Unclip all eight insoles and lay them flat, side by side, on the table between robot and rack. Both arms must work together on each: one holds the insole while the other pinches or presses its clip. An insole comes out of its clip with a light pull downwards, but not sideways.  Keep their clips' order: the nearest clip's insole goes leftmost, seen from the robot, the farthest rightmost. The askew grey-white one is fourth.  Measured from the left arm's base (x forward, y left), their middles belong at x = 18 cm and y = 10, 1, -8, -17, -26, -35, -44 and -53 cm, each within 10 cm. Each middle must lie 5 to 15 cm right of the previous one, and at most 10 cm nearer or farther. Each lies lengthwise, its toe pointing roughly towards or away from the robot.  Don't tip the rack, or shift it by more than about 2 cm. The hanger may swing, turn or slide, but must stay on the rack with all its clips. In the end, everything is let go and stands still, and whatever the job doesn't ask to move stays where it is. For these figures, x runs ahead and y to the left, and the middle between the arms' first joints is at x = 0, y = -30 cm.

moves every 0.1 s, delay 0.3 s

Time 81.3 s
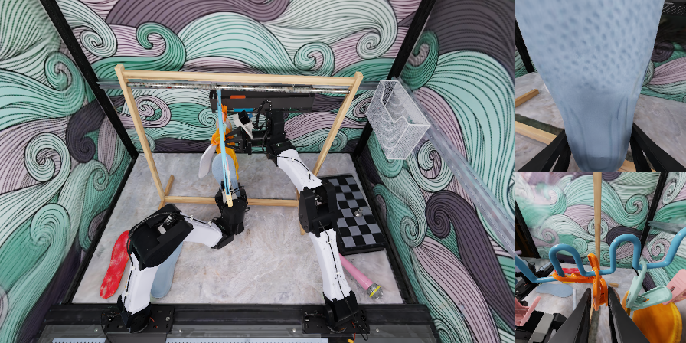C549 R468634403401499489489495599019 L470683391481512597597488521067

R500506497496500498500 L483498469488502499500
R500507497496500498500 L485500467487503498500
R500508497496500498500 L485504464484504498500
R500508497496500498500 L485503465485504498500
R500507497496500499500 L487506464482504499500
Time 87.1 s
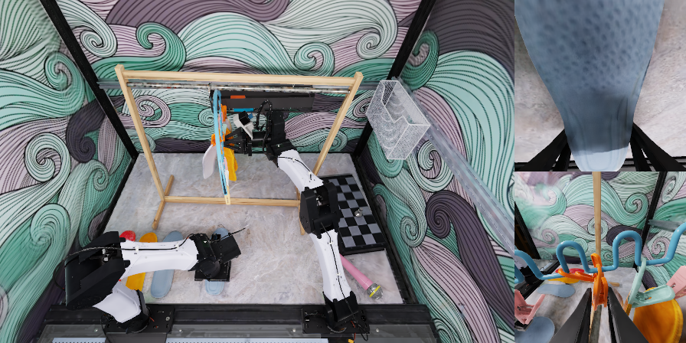C549 R468635403401500489489497599018 L463715317501600509600499498067

R499503502499499499525 L500490502503501499514
R499503504499499499525 L500482502505501499512
R499500505501499500514 L501472509512501498507
R499495505505499502500 L501467515518501498500
R505493504506499502500 L504470528523501497500
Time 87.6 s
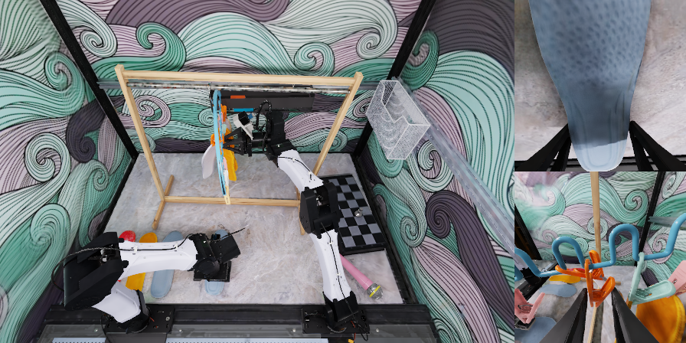C549 R468636403401501490490502599035 L463714317501600510600499498076

R511492504507499502500 L505475539526500497500
R517492503507499502500 L506481545526499497500
R521491504507499502500 L507486545525500497500
R524491504508500503500 L506488541522500496500
R518489502508500503500 L506490530517501497500
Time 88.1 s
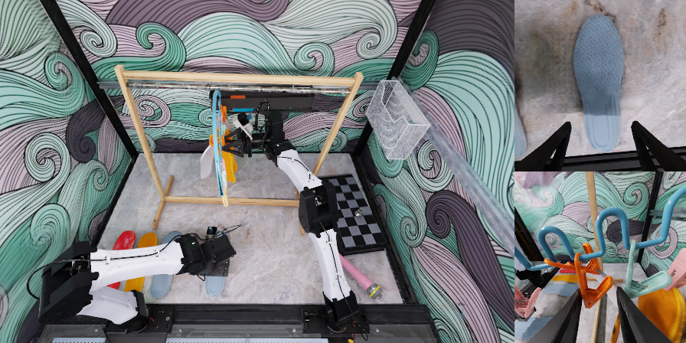C549 R468638403401502489489506599042 L462704323504595530600497495079

R513485499509499503500 L508489526515501496500
R509476496511498503500 L509489524513501496500
R509474495512498503500 L507490523512500496500
R509474496511499503500 L507491521511500497500
R510474497512500504500 L506492519511500497500
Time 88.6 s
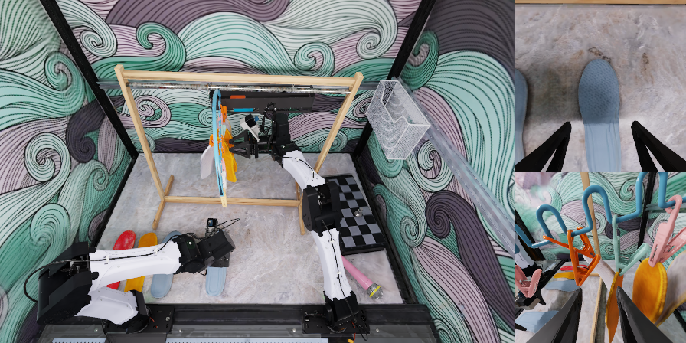C549 R474642406401503490490510599042 L463702333506588548600496494079

R510473497512500504500 L506492518510500497500
R510473497512500503500 L505492518510500497500
R510472496511499503500 L506491518510500497500
R509471496511499503500 L506492514508500497500
R508470495512499504500 L506493511506499497500
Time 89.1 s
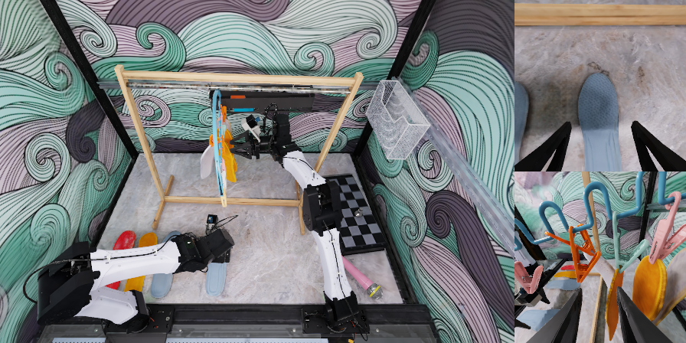C549 R475643406401502489490510599042 L463701338508583555600496493079

R507470495512499504500 L505494509505499497500
R507470495513499504500 L505495508504499498500
R507471495512500503500 L504495507504499498500
R507472496512500503500 L504496507504499498500
R507472496511500503500 L504496507504499498500
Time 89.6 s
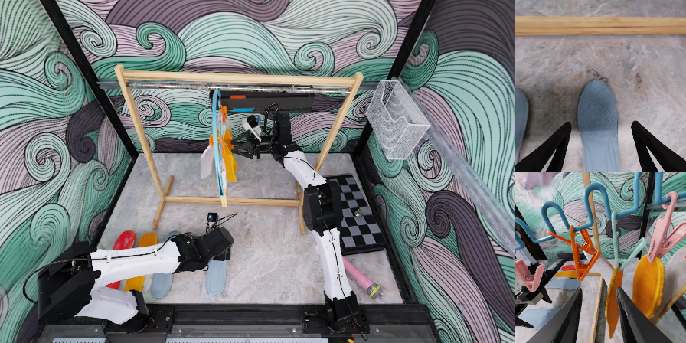C549 R475643406401502489489510599042 L464700341509580559600495492079

R507471496511500503500 L504496506504499498500
R507471496512500503500 L504496506503499498500
R507471496512500503500 L504496506503499498500
R507471496512500503500 L504496506503499498500
R507470496512500503500 L504496506503499498500
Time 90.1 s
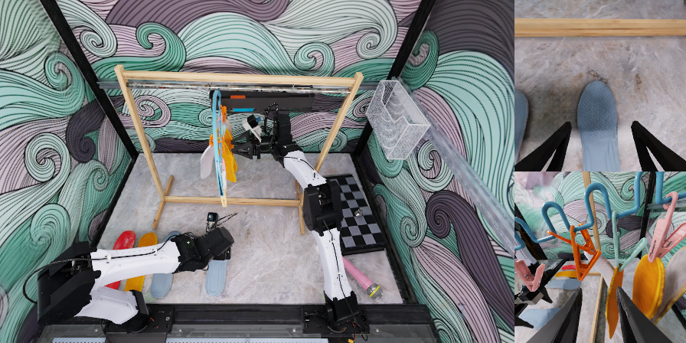C549 R475643406401502489489510599042 L464700341509580559600495492079

R507470496512500504500 L504496506503499498500
R507470496512500504500 L504496506503499498500
R507470496513500504500 L503496505503499498500
R507471496512500503500 L503497504
R507471496511500503500 L502499503
